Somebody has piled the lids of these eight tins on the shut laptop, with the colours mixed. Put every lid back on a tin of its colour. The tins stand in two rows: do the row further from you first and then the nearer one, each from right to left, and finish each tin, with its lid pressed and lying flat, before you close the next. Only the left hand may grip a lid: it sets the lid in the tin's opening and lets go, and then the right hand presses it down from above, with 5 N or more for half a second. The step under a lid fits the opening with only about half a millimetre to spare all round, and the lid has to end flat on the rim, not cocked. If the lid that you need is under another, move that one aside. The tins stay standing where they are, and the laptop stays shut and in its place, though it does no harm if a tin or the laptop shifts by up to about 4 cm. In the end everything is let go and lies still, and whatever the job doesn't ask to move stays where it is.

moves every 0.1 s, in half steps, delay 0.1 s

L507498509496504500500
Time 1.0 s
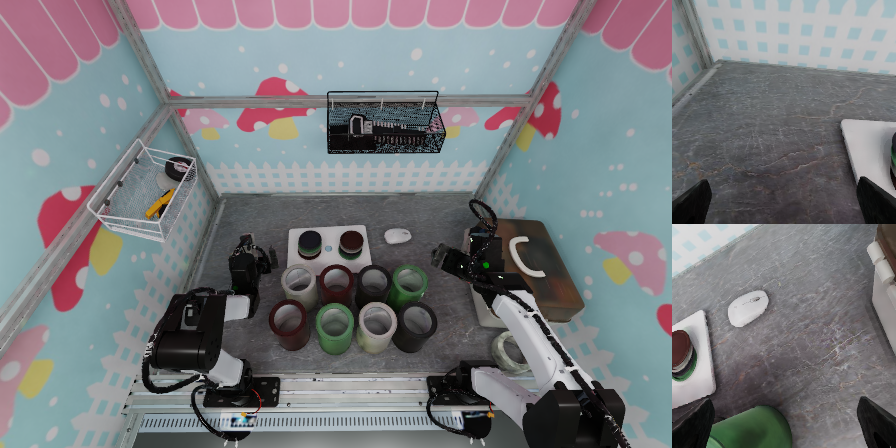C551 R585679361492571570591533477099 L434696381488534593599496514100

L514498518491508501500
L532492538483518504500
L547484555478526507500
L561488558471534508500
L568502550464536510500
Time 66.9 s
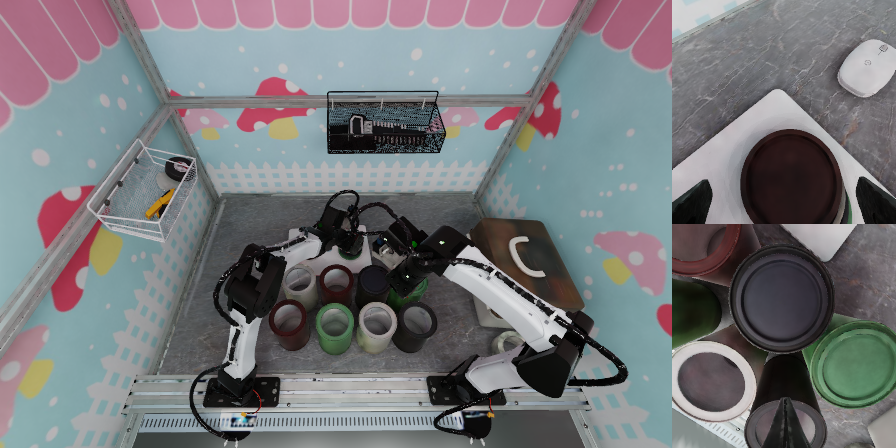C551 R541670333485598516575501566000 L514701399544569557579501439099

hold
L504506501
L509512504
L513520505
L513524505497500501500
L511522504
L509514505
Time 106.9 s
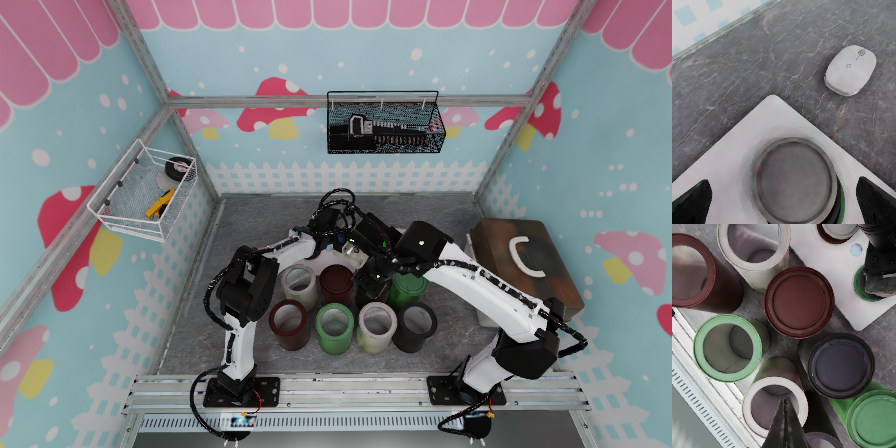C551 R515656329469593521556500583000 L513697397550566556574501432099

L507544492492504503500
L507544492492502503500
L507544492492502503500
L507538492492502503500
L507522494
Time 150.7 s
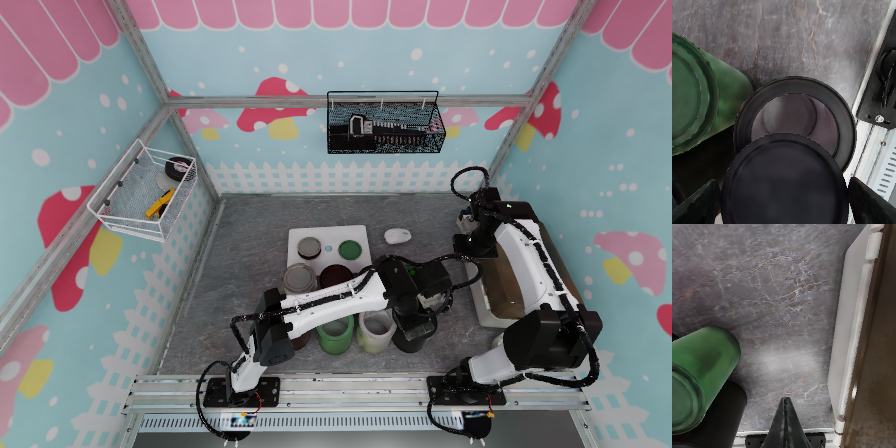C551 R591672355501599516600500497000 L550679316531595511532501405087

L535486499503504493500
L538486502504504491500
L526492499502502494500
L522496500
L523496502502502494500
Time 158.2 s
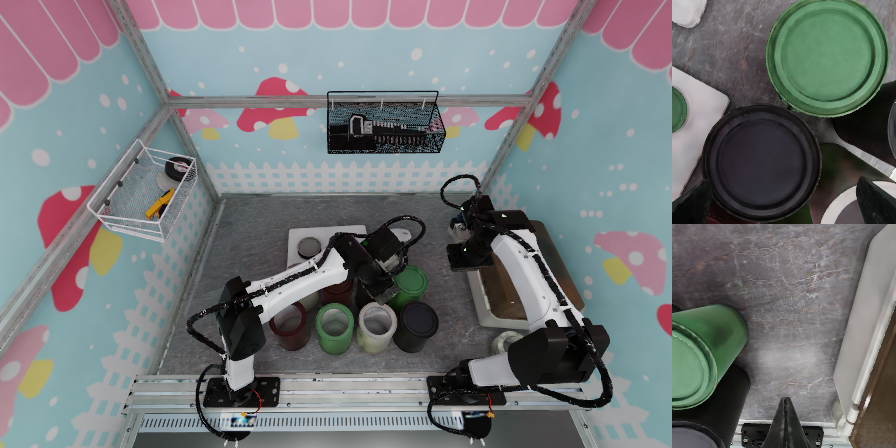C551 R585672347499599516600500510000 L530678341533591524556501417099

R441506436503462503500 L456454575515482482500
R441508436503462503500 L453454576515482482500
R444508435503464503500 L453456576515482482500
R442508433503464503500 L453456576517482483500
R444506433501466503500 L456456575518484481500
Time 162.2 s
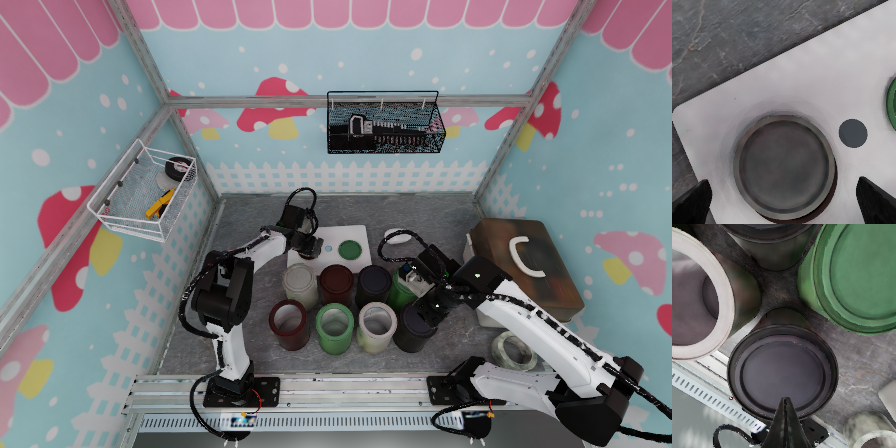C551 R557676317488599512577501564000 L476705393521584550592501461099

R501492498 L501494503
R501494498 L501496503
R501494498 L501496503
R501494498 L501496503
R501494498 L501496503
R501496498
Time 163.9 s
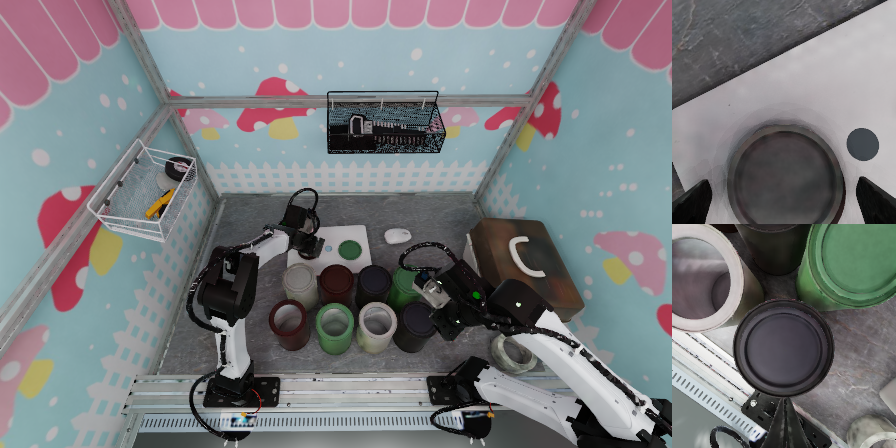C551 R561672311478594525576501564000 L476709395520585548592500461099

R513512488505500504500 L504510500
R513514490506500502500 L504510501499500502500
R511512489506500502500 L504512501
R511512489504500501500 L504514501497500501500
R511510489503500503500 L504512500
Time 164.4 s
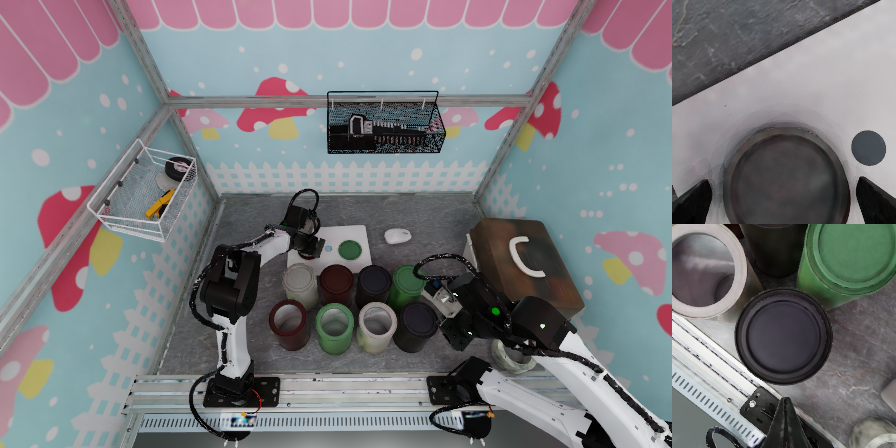C551 R564671308473591530576501565000 L476711395520586547592500461099

R509512493 L504506501
R506514496 L503504499
R503514499 L503502499
R502514501 L503502499
R501514503 L503502499
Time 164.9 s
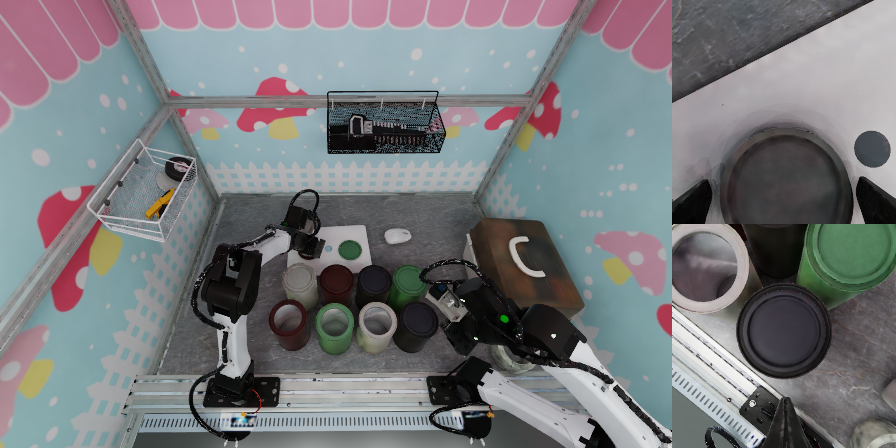C551 R565671307471590532576501565000 L476712395520586546592500461099

R501514503 L503502499
R499510502 L503502499
R497506501
R497502503
R497500503
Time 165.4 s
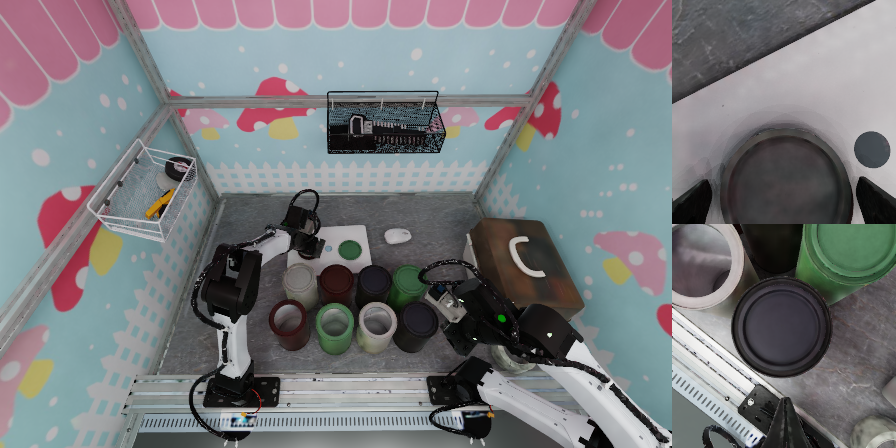C551 R566673306473591531576501564000 L476712396520586547592500461099

R497498503
R497498503 L499504497
L499504497
L499504497
L499504497
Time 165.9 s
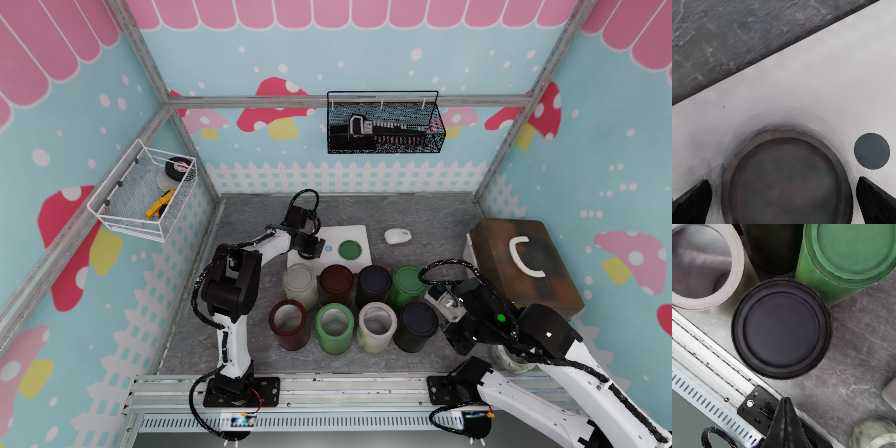C551 R566673307473591532576500565000 L477712396520586547592500461099

L499504497
L499504497
L499504497
R500500500502500501507 L499504497497500501495
L499504497497500501495
L499504497499500502494
L501500498500500500494
L501500498500500500494
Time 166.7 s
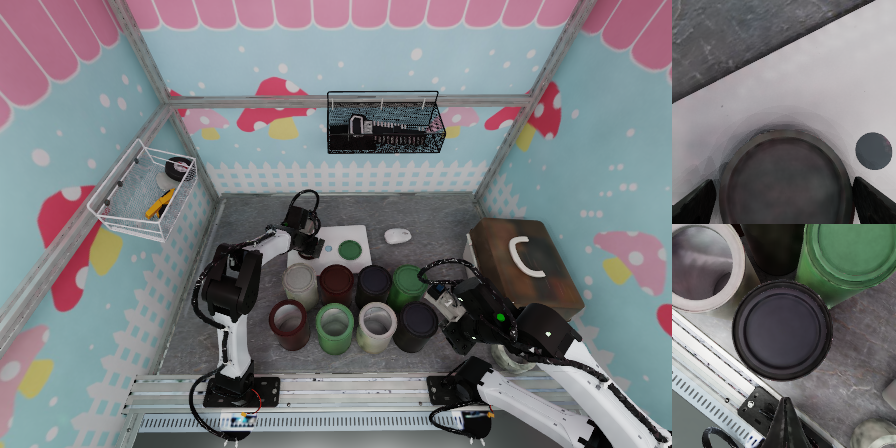C551 R565673307472591532576501565000 L476712396520586547592500461092

L498500499500500500494
L499500497500500500494
L499500497500500500494
L501500498500500500495
L501500498500500500495
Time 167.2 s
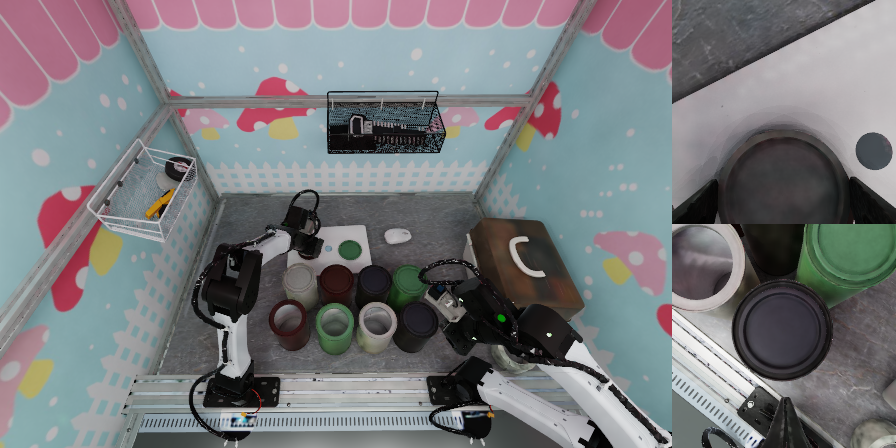C551 R565673307472591532576501565000 L476712396520586547592500461087

R503488503500504500500 L499488497500500500507
R506478507500506500500 L499478497
R516458519502518501500 L503454493
R524440531504528501500 L505430487497502501500
R534442539506536502500 L513406473497506501500
R541454539504538501500 L522384466502510501500
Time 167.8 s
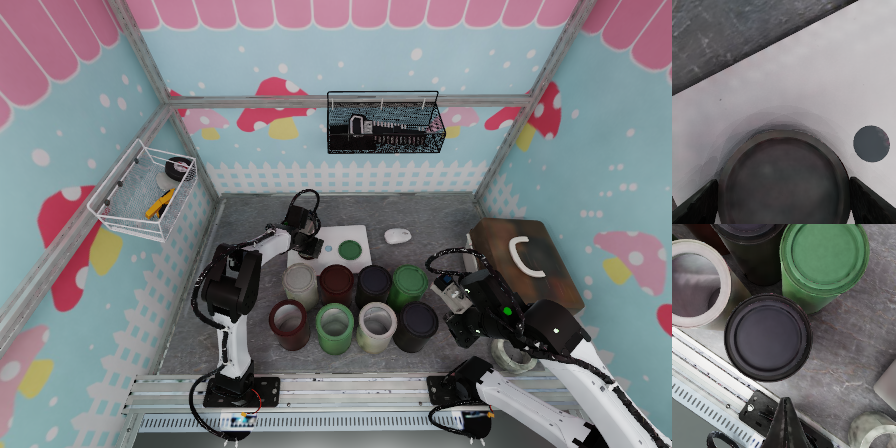C551 R568667311474589537583501556000 L476711394519588543592500460087

R541474537502536501500 L530374460506514500500
R538484536502534501500 L532374457506514502500
R526490527504524501500 L529384453504516501500
R515490523506518502500 L526390450501514503500
R506488517506510502500 L524396443500516504500
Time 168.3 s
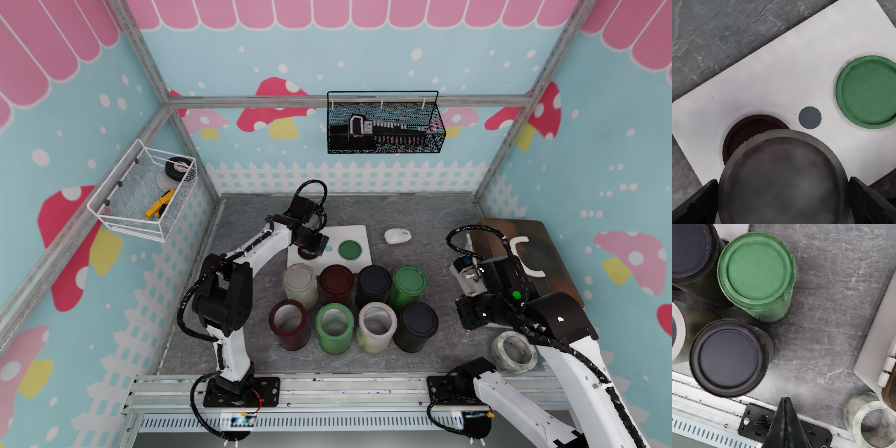C551 R576663318484589544594500533000 L482695386521589541588500453087

R502490511504506501500 L528396440501516503500
R501492509 L530400434501518503500
R502492507 L529404430501518503500
R502492507 L529410425500520504500
R502492507 L530418422500520504500
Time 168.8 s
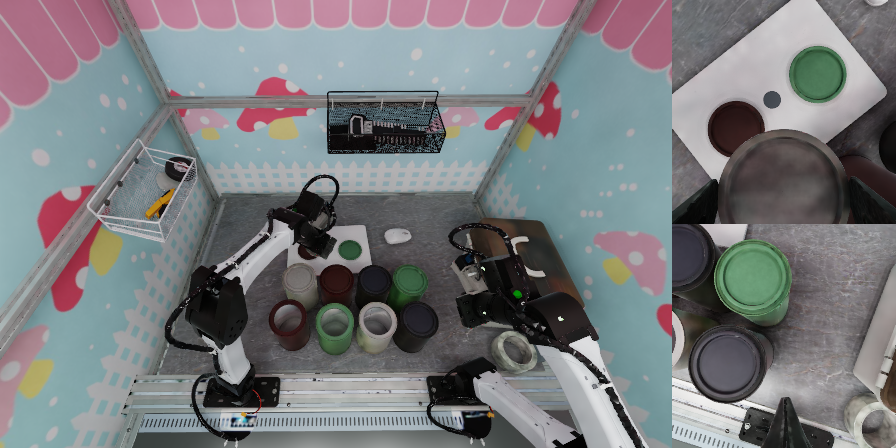C551 R576663319485588545595501531000 L489683375523590536583501444087

R500492506 L532426418500520504500
R500492506 L531432415499522504500
R500494504 L531440415499522504500
L530444417501520503500
L533452416501520503500
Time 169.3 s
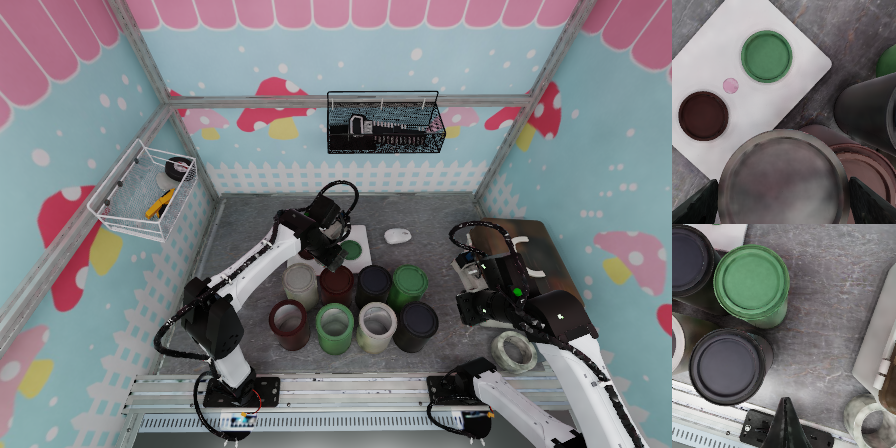C551 R576662320485588546595501530000 L498676360524593528573502432087

L533456414501520503500
L531464415499520502500
L531470415499518502500
L528474417497518501500
L529480415497516501500
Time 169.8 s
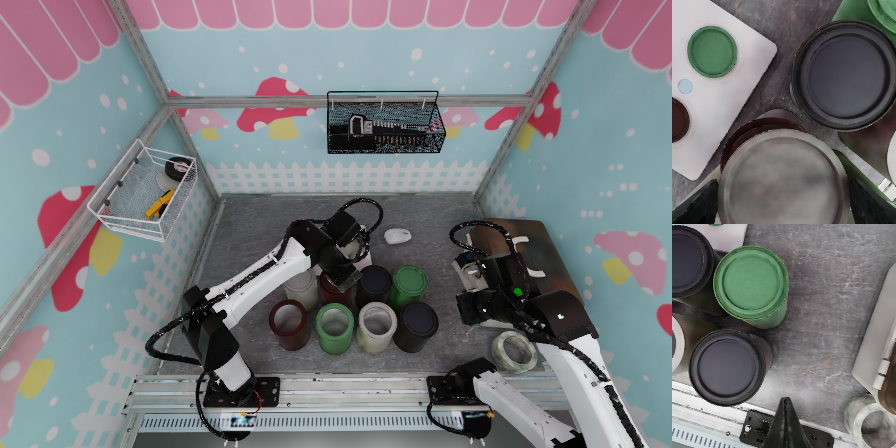C551 R576662320485588546595501530000 L506673345525594523562502421087

L526488416497516503500
L526492416497516503500
L528494423497514501500
L526494433498512499500
L520492450501508498500
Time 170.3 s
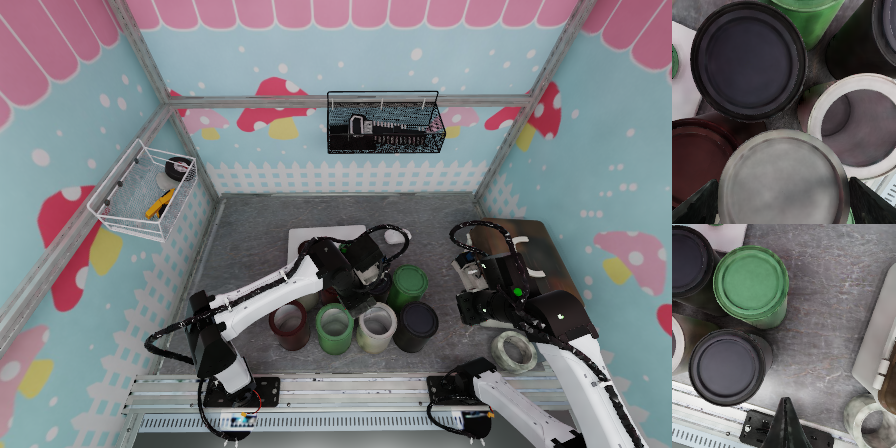C551 R576662320485588546595501530000 L515675327525596515548501412087

L513494460501506498500
L512496468501504498500
L512496475
L511494478501502496500
L509494482
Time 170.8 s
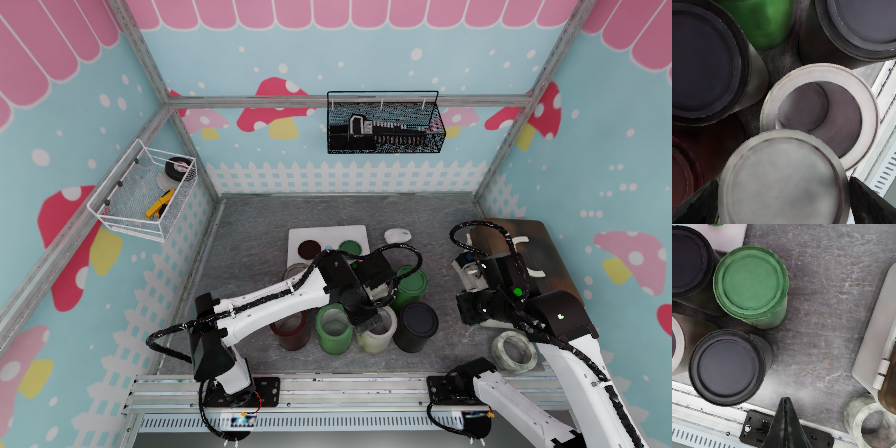C551 R576662320485588546595501530000 L519677318525596512542501409087

L507492488501500496500
L504492489501500498500
L502494488501502498500
L501496486500502500500
L499498485
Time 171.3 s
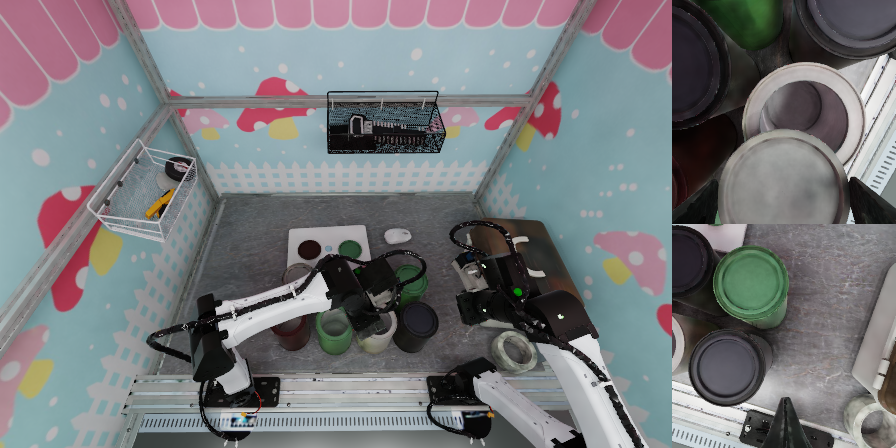C551 R576662320485588546595501530000 L520678316525596511540501408087

L499494491
L498494495
L498490499
L498490499
L498488499
L498488499
L500488500
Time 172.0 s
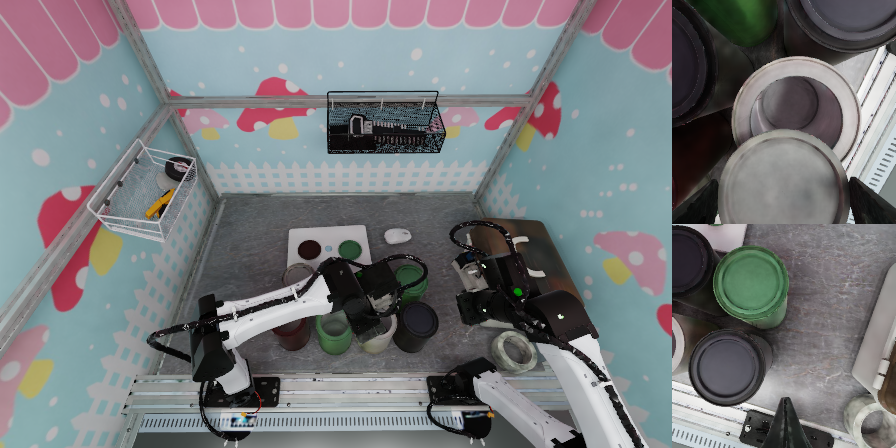C551 R576662320485588546595501530000 L520679314524597511539501408087

L498488499
L499488497
L500488500
L500490500
L500492500
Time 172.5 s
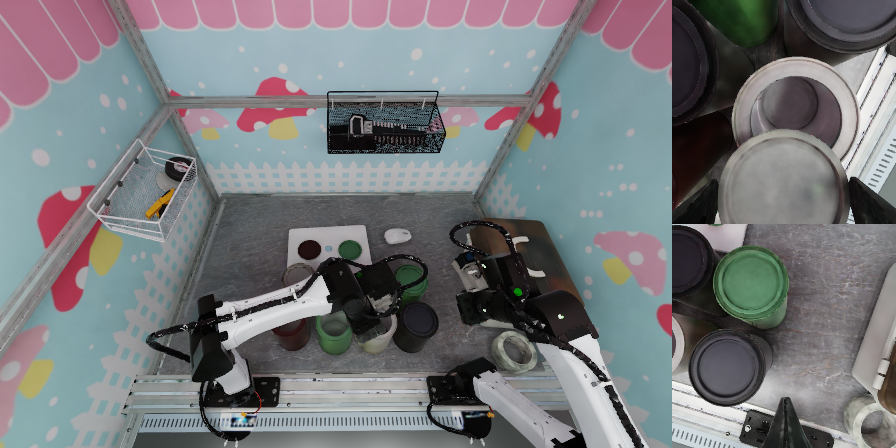C551 R576662320485588546595501530000 L520678314524596511540501408087

L500494500
L500494500
L500496500
hold
hold
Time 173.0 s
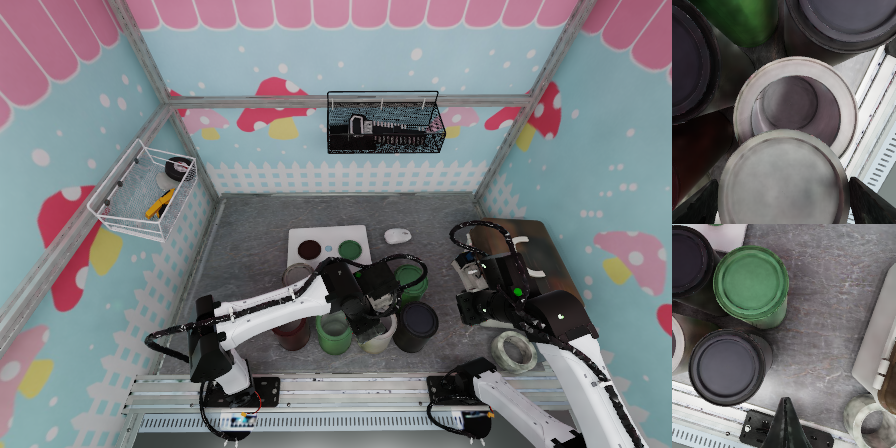C551 R576662320485588546595501530000 L520677314525596511540501408087

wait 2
L508500501500502500509
L514500501
L529500503
L539508504499504502500
L531520503
L529530503497502507500
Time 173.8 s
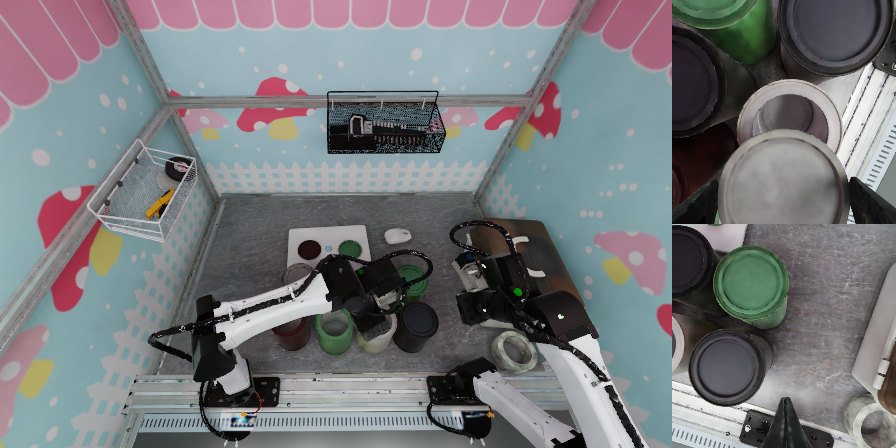C551 R576662320485588546595501530000 L524673315529595513539501408088

L527530502497502507500
L531524503499502504500
L525524503
L519528505
L522528509
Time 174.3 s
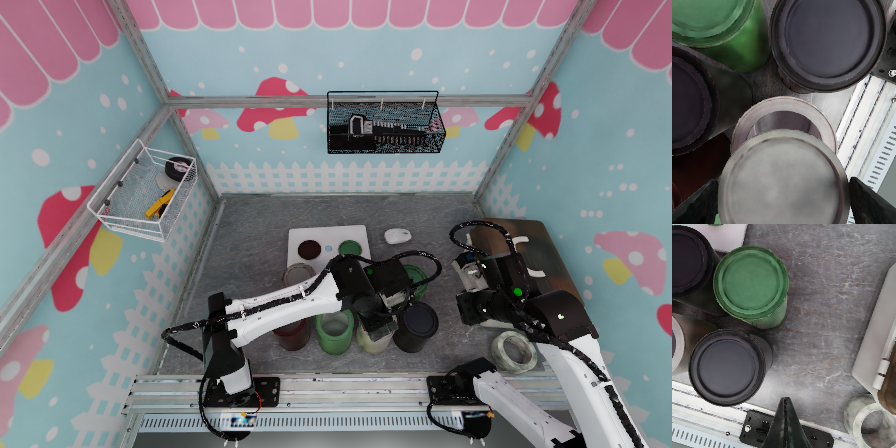C551 R576662320485588546595501530000 L527674315528595512538501407088

L522528509498500506500
L521532508498502506500
L515534506497500507500
L511536504497500507500
L511538504496500509500
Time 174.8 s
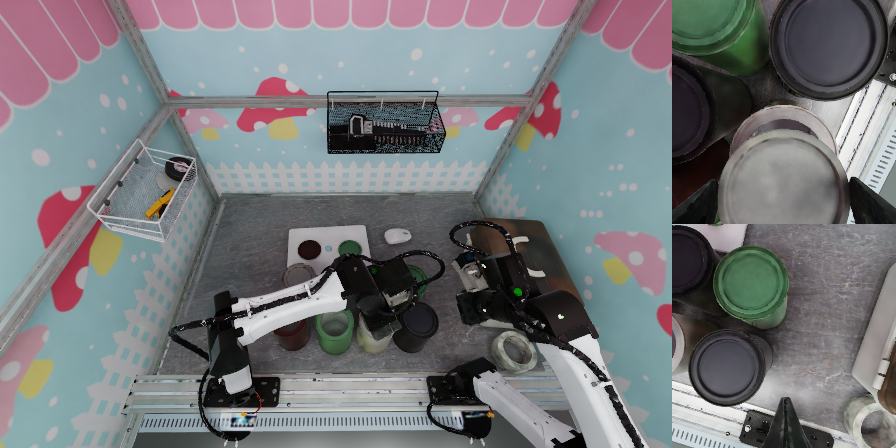C551 R576662320485588546595501530000 L529675315528595512538501407088

L509534504497500507500
L509530504497500507500
L509528504498500506500
L507526503498500506500
L507528503498500506500
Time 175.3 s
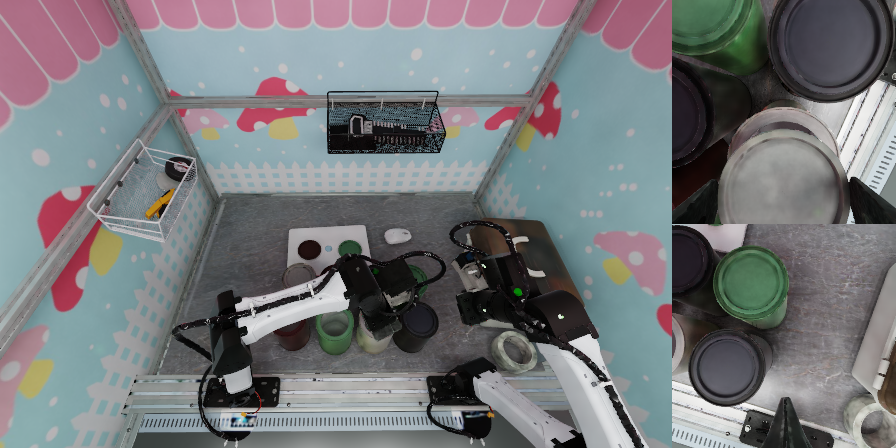C551 R576662320485588546595501530000 L530676315527596512538501407088

L507524503
L506516502
L504506501
hold
hold
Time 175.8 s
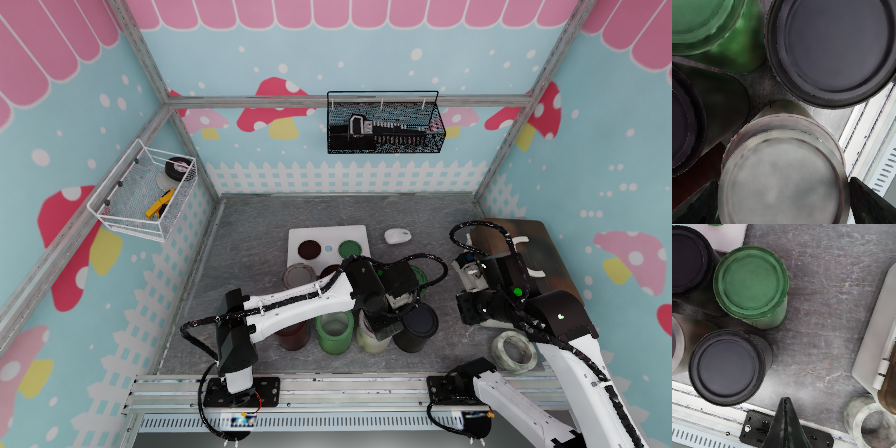C551 R576662320485588546595501530000 L531679316525596511537501407088

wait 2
L498506499
L498508499499500504500
L498514499
L498518499498500506500
L498518499498500506500
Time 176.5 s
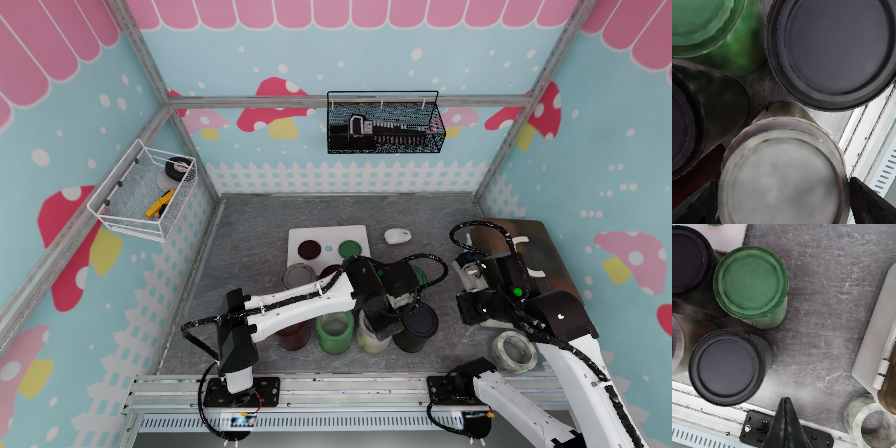C551 R576662320485588546595501530000 L531680316525596511537501407088

L498520499497500507500
L498518499498500506500
L498518499498500506500
L498510499
L498510499
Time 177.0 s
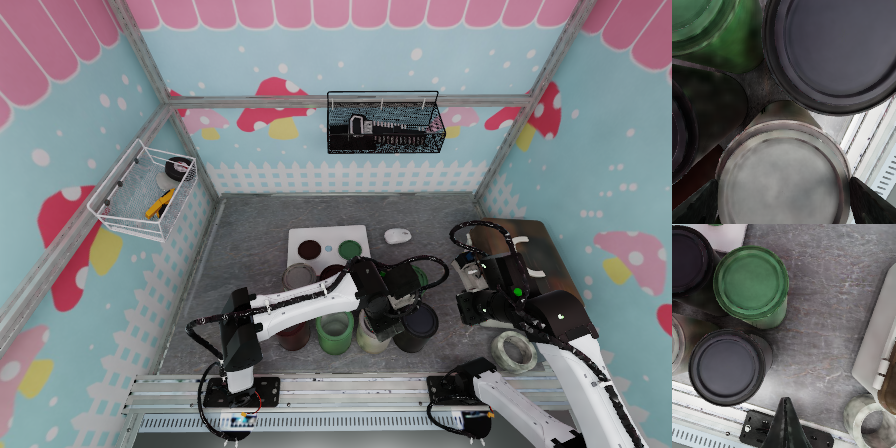C551 R576662320485588546595501530000 L531682316523597510537501407088

L498510499
L498510499
L498510499
L496510499
L496510499
L494510498
L494506498
L494502498
L494502498
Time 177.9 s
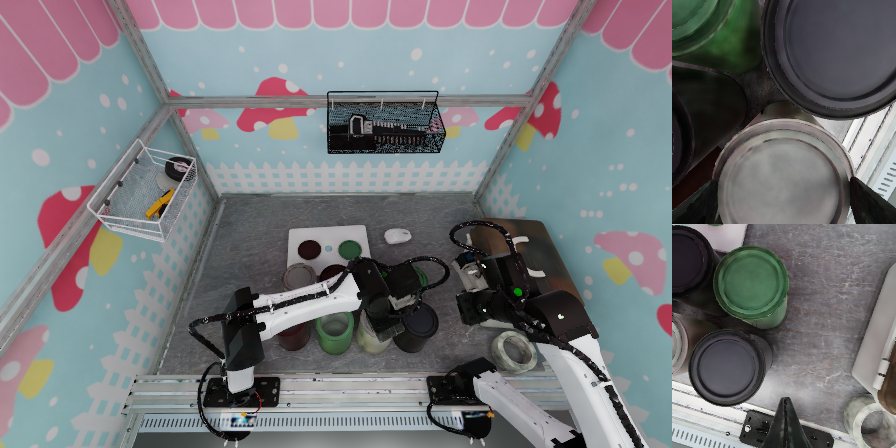C551 R576662320485588546595501530000 L532683316522597510537501407088

L494500498
hold
hold
hold
hold
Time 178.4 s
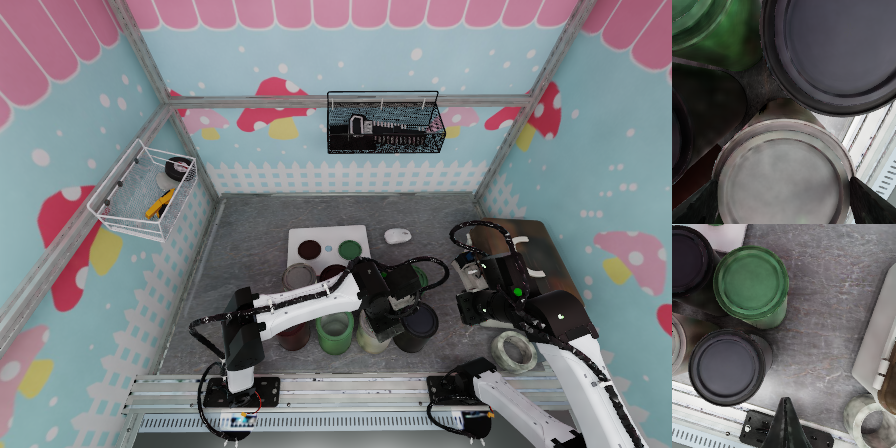C551 R576662320485588546595501530000 L531683316521597509537501407088

R500500500500500500490 L500498500498500499514
L500498500498500499512
L500494500499500497507
L503492499
L504474500503502493500
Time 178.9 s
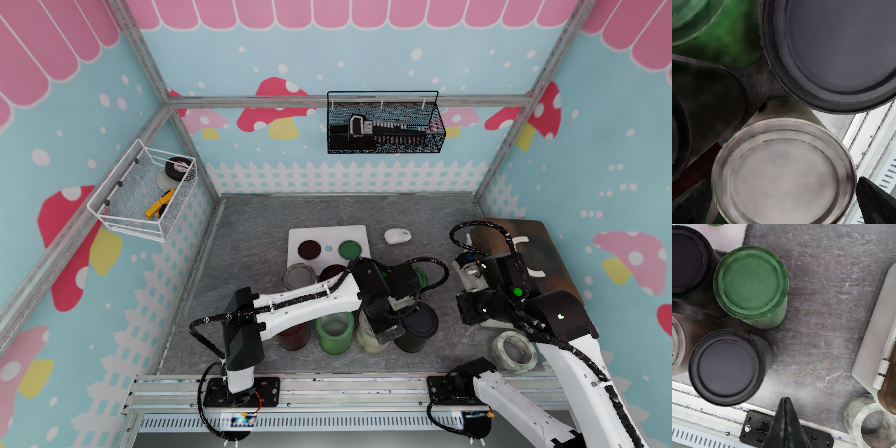C551 R576662320485588546595501530000 L531683316520598509537501407099

L504456501505502487500
L504430501507500481500
L506402502509500476500
L514400518512500468500
L523410535514498465500
L514436557516498465500
L509452581515496467500
L500460594516494470500
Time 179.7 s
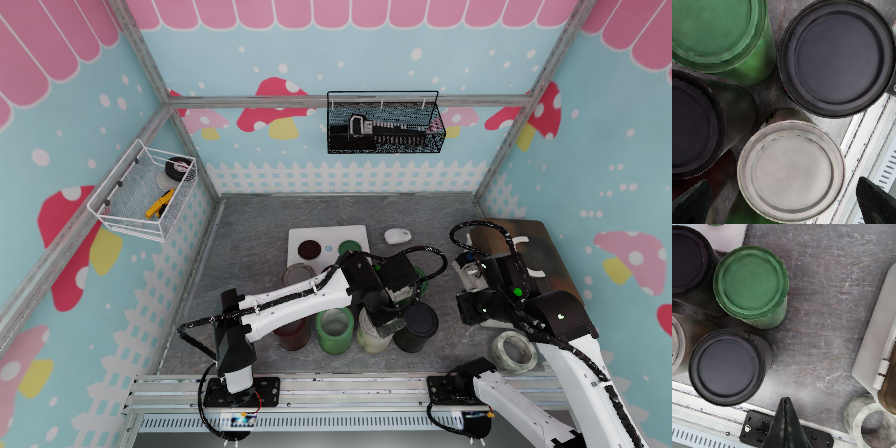C551 R576662320485588546595501530000 L532675320530594514539501408099

L495460595516496470500
L496458588518500470500
L495456586519500469500
R486502497496494499500 L496454587519500469500
R474506496495488496500 L498452587519500469500
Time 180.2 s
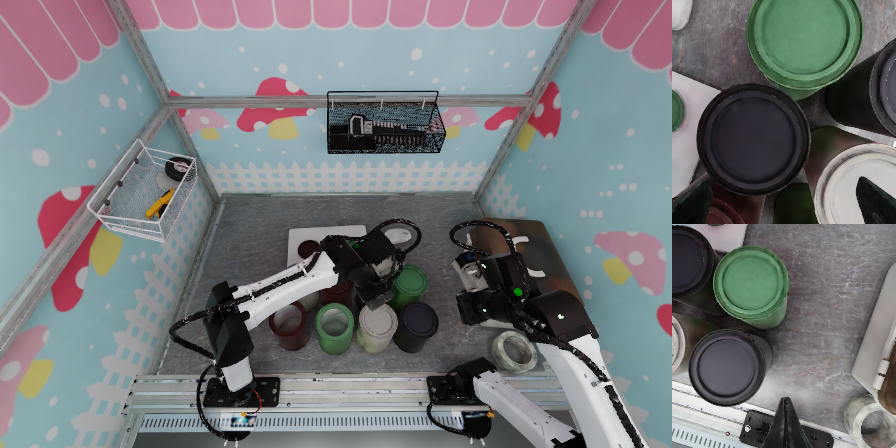C551 R576662320485588546595501530000 L527677338536591521546502411099

R448512495490478492500 L498452589519502469500
R431518495485472490500 L498452589520502469500
R422520496484470487500 L496456588520502471500
R422522496484472487500 L498458589519502473500
R422520496485472488500 L499462590519502473500
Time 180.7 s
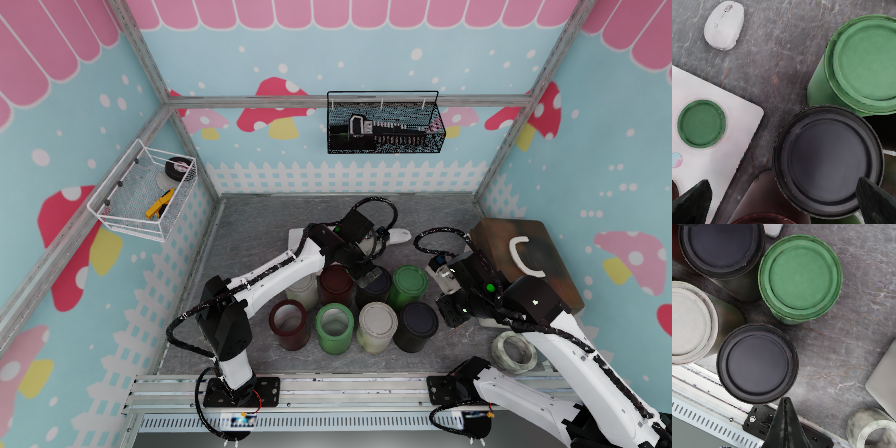C551 R563665318481592534586499551000 L523675354544585528551502414099

R420516495487470489500 L499468592518500475500
R419516494487468489500 L500474594518500475500
R417514493487466489500 L500474594518500475500
R417518492485466488500 L501470597520502476500
R416524489484464487500 L503466598521502474500
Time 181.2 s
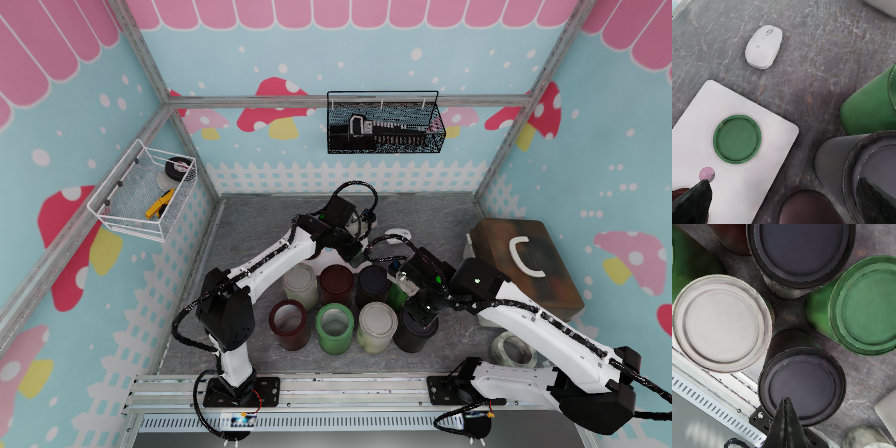C551 R546670318484597521573497569000 L518676370550579535556501417099

R422536485481464484500 L503462602523502475500
R427544483479464483500 L504456605525500473500
R446548483481472484500 L505456603528500472500
R461548485482478485500 L507460599528502472500
R478536485487486489500 L512476584525504475500
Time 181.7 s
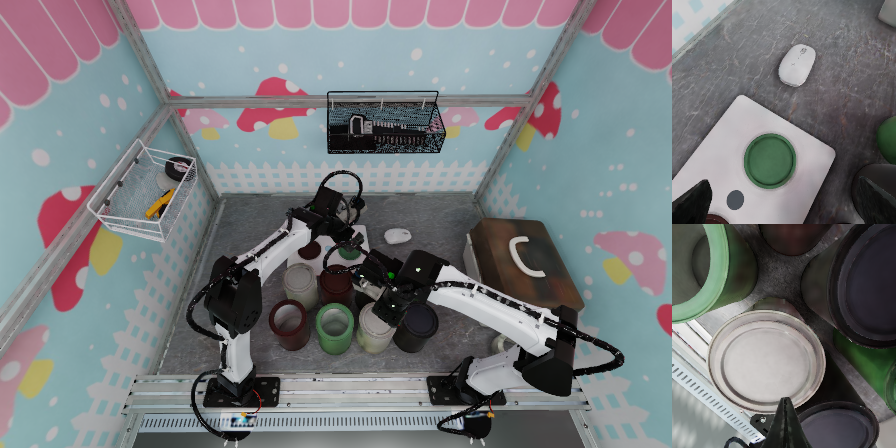C551 R532678317492599508557498582000 L515678386555573541560500420099

R486526486488490491500 L517488571523504479500
R492520486491494495500 L525504542521506485500
R497522486493496495500 L527518519520508488500
R505528482491496490500 L521538506514508491500
R515536478487496484500 L518548503514506492500
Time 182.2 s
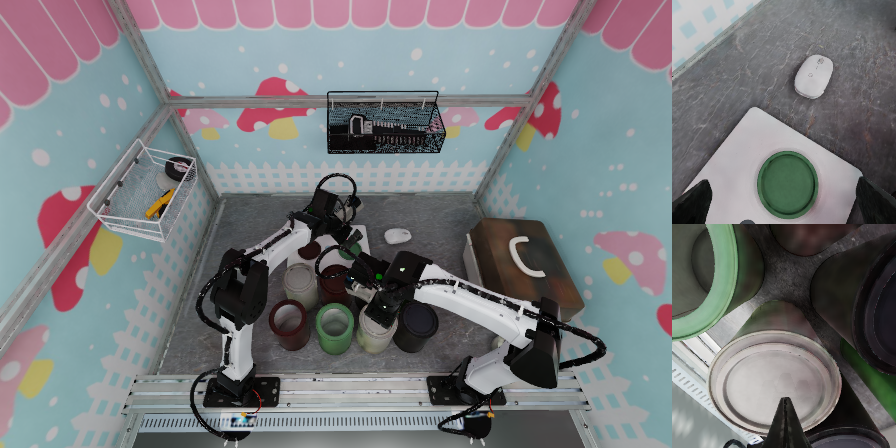C551 R529681317494600505555499584000 L515686393558568544561500421099

R523546473483496478500 L514544508514506492500
R527550470482496476500 L513542510514506492500
R526540472485496479500 L513536511514506492500
R526540472485496479500 L513530511514506492500
R523540473484496481500 L512522509511506494500
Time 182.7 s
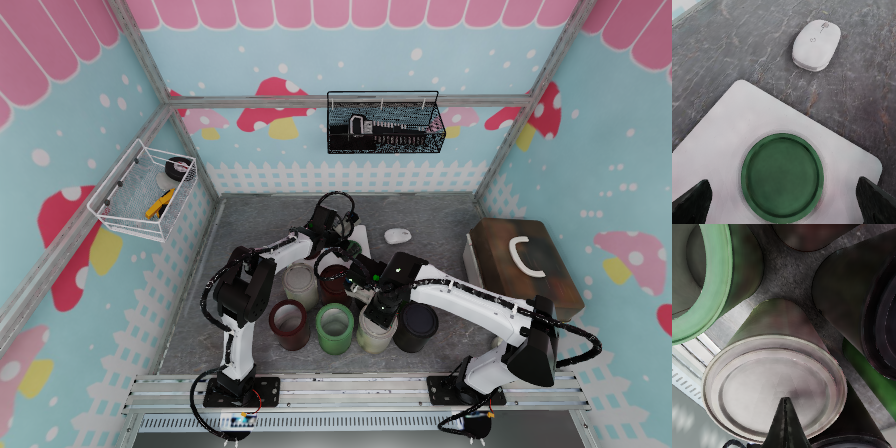C551 R530684317496600504554499584000 L513701390557570543561499421099

R523540473484496481500 L512516509511506494500
R523540473484496481500 L510510506508506495500
R523540473484496481500 L507508503506506496500
R518528477489496485500 L509498505506506496500
R512516481491496490500 L510492508506506496500
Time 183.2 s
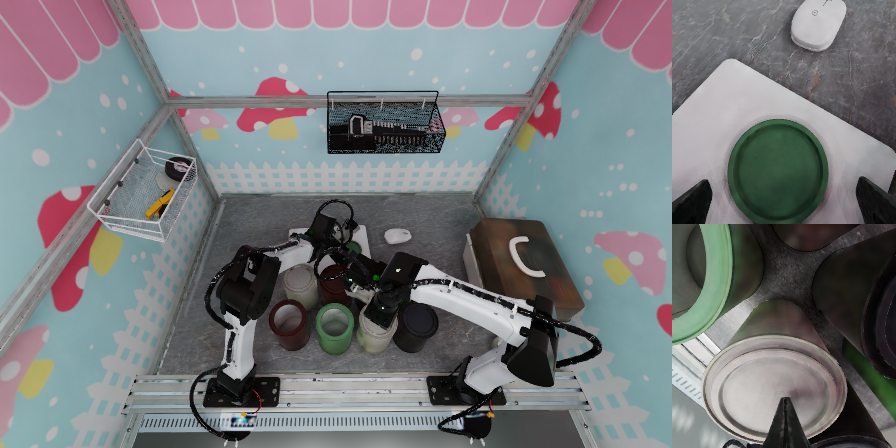C551 R530684317496600504554499584000 L512708389556571542561498421099

R507500483493496495500 L513486511508506495500
R504486484496496499500 L513486510508506495500
R503482486 L513486510508506495500
R501474486497496501500 L513486511508506495500
R507472483497496501500 L511486511508504495500
R509474482497496501500 L510486508506504496500
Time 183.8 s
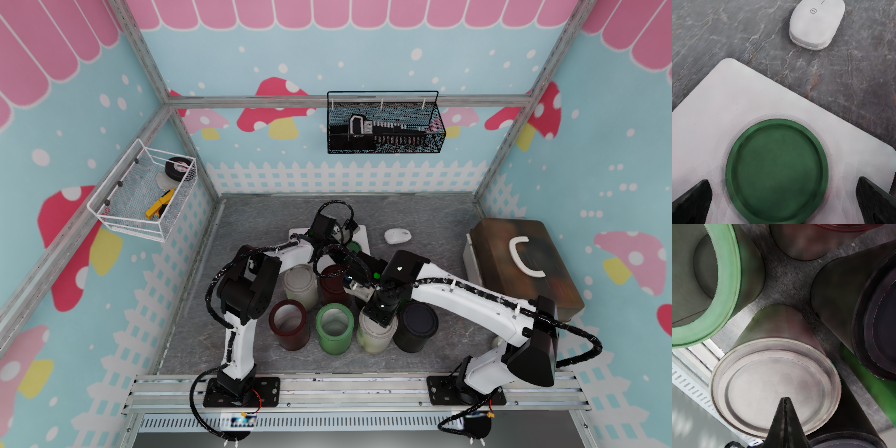C551 R528681318494600505554499584000 L513708389557571541560499420099

R510476480 L508486507506502496500
R510474480499496502500 L504490506
R510476480499496504500 L502492505
R510476480500496504500 L501494503
R509476482500498504500
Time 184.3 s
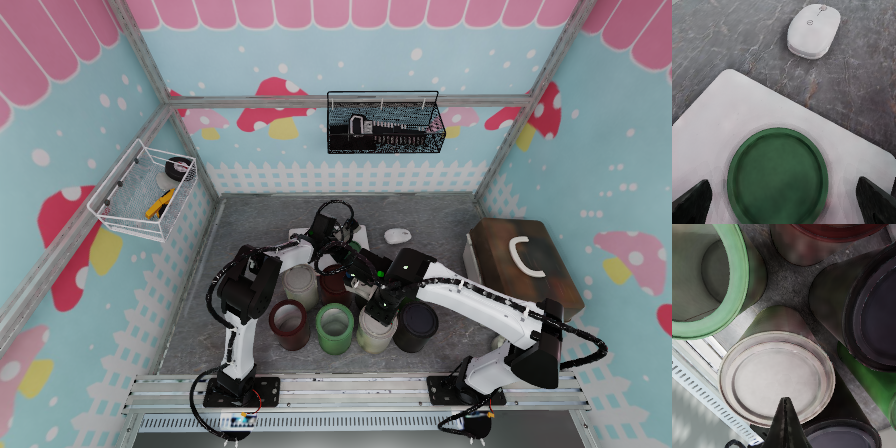C551 R529677318491599507554499584000 L514707390559569542559500419099

R508484484
R507490483
R507494483
R507494483
R508494484
R508494484
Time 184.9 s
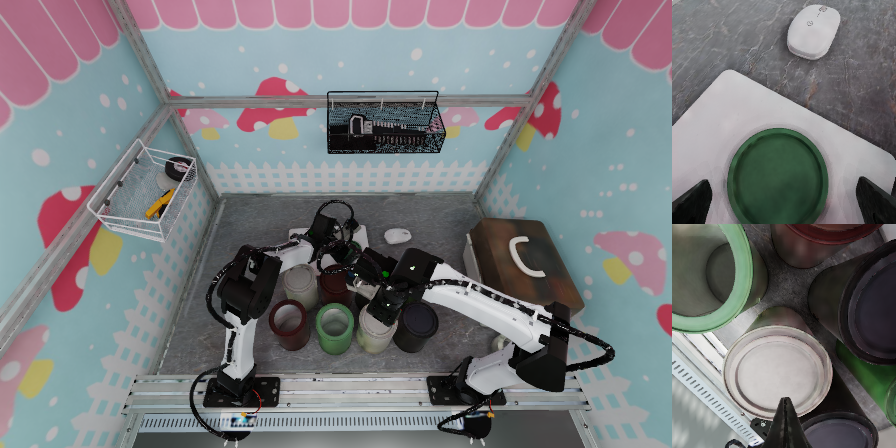C551 R529676317489599508554499584000 L514707390559569542558500419099

R508494486
R504496491
R502498494
hold
hold
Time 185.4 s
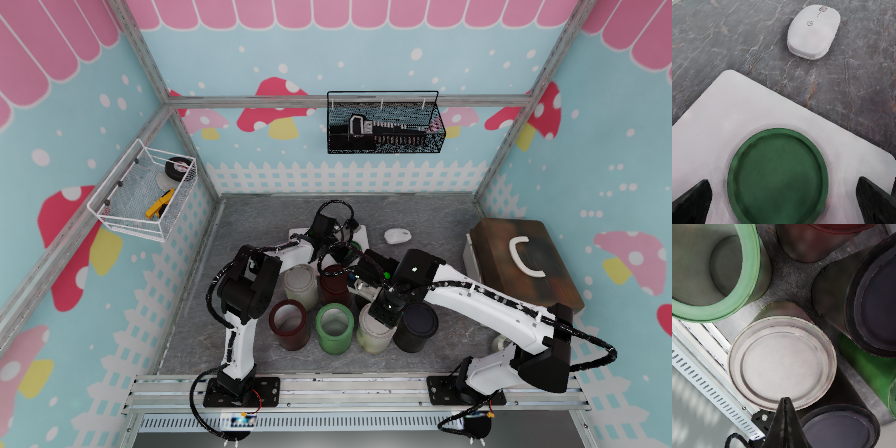C551 R530675316490599507553500585000 L514707390559569542558500419099

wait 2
R508498495501500503500 L502504505
R517494489502500505500 L505510510499500502500
R534490479505498508500 L508522514497500503500
R545494472505498508500 L508538514494500504500
R542500474504498506500 L502550505491500507500
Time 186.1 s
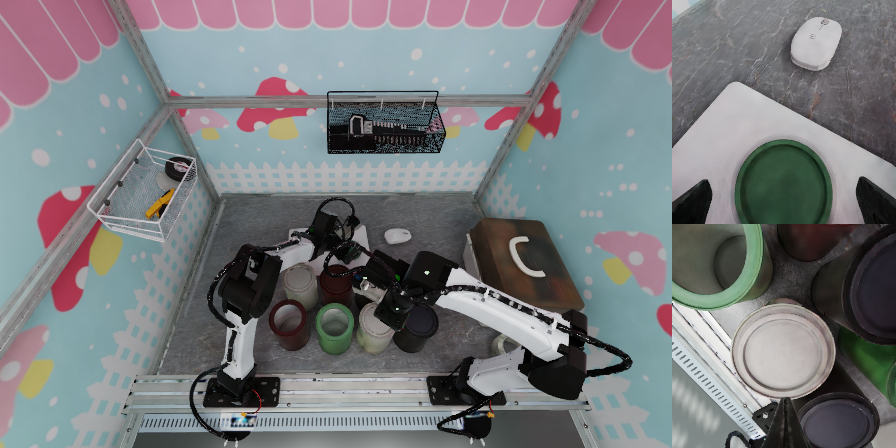C551 R533672313486599509553500585000 L515705392560567544559501419099

R534502479502498505500 L498550499491500507500
R528508483501498503500 L497540497493500506500
R525512486 L496530499495500507500
R521512489501500498500 L498528499496500505500
R519510490501500498500 L498528499496500505500
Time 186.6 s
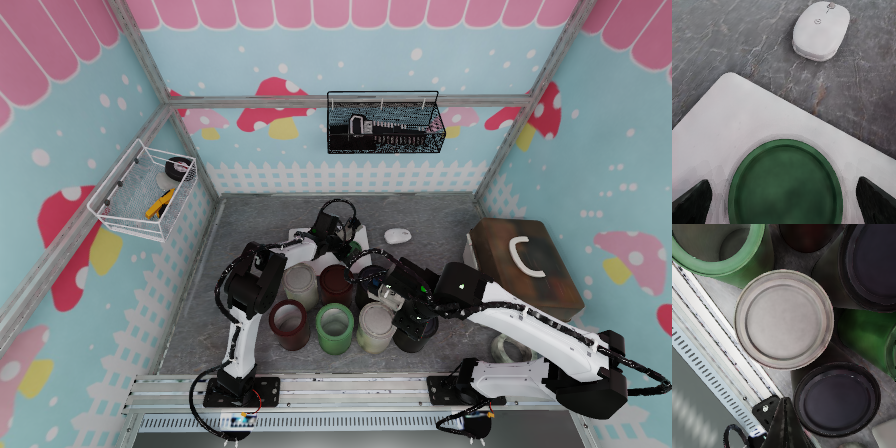C551 R539670309480597512553501585000 L516709393559569542558499419099

R516512491 L497530497496500505500
R516512493501500498500 L497530497495500507500
R517512494 L497528497495500507500
R518514492 L497528497498500506500
R512514496 L495528496498500506500
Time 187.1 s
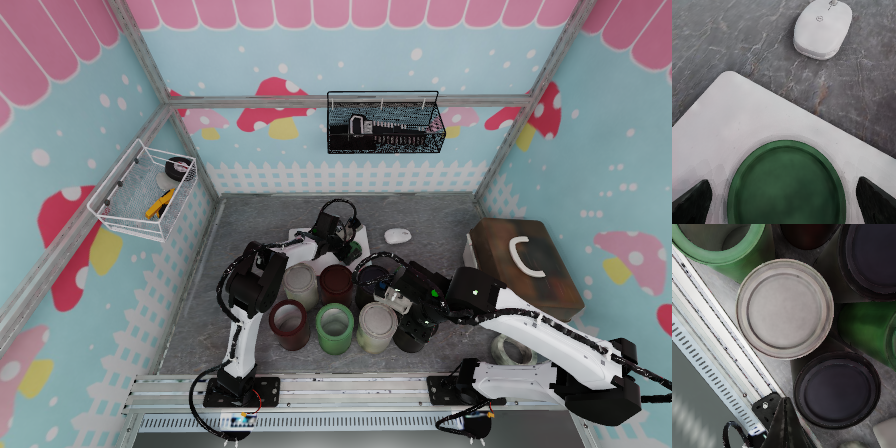C551 R542669308478597513553501585000 L516710393559570542559499419099

R509516499 L495528496498500506500
R504516500 L496528494496500505500
R504516500 L496528494496500505500
R504516501 L496528494496500505500
R504516501 L496526494498500506500
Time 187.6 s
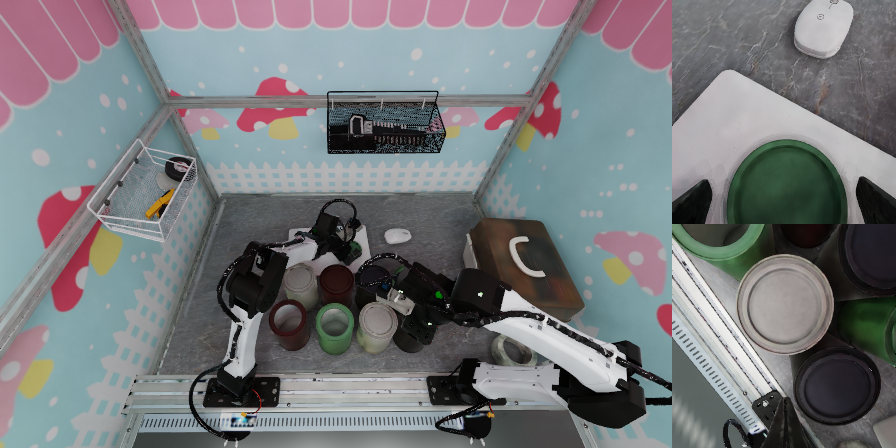C551 R543668307477597513553501585000 L516711393558570541559499419099

R504514501 L498518495
R501510503 L498510495
R499506504 L500506496
R499502504 L497506497
R497502503 L499504497
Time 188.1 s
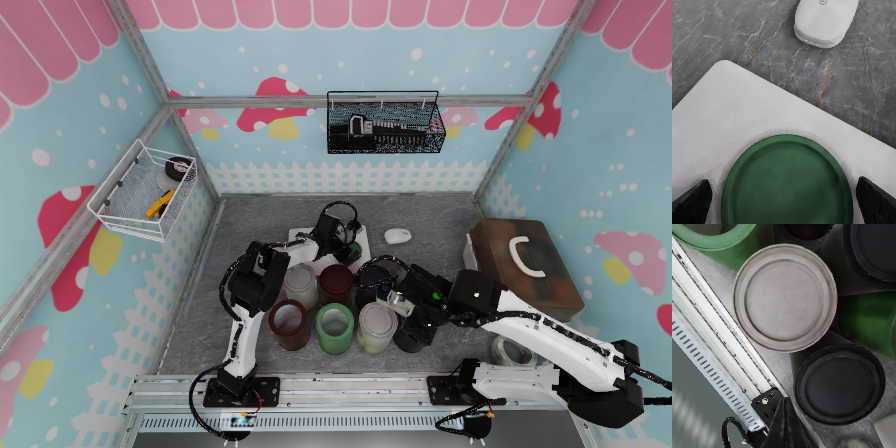C551 R543670306479597512553501585000 L515713393557571541559500419099

R497500503
hold
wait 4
R500500500502500501507 L500500500498500499495
L500500500500500500495
L500500500500500500494
